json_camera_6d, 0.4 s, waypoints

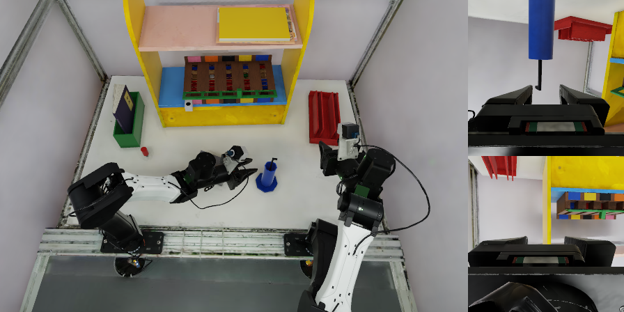R 272 -33 779, -16 -65 74, -99 13 -9, 50. L 55 32 898, 90 -22 37, -39 -79 48, 36. Camera 969, 1 -49 -87
{"right": {"position": [0.272, -0.033, 0.779], "rotation": [0.038, 0.749, 0.662, -0.987, 0.133, -0.094], "gripper": 0.050}, "left": {"position": [0.055, 0.032, 0.898], "rotation": [-0.192, 0.575, 0.795, -0.388, -0.789, 0.477], "gripper": 0.036}}

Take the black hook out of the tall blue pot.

{"right": {"position": [0.272, -0.033, 0.779], "rotation": [0.038, 0.750, 0.660, -0.987, 0.132, -0.092], "gripper": 0.050}, "left": {"position": [0.077, 0.029, 0.900], "rotation": [-0.202, 0.544, 0.815, -0.344, -0.818, 0.461], "gripper": 0.036}}
